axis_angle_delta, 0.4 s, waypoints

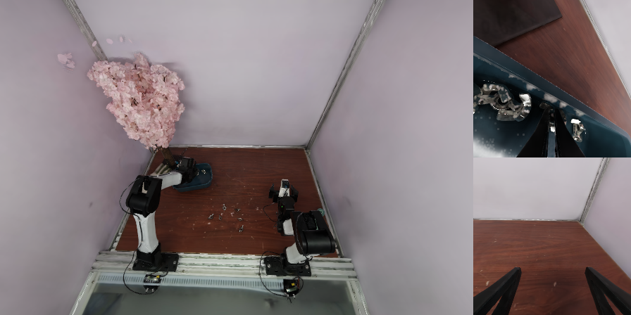R 363 -318 111, 97 -13 -22, -12 -99 7, 93. L 507 228 26, 63 4 -77, 60 -66 46, 8. Camera -101 -86 930, 63 3 -77, 3 -100 -1

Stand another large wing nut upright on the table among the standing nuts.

right position: 0.0 0.0 0.0; rotation: -0.17 -0.98 0.05 0.1
left position: -0.6 -0.3 5.6; rotation: 0.59 0.53 -0.61 1.6; gripper: 0.0
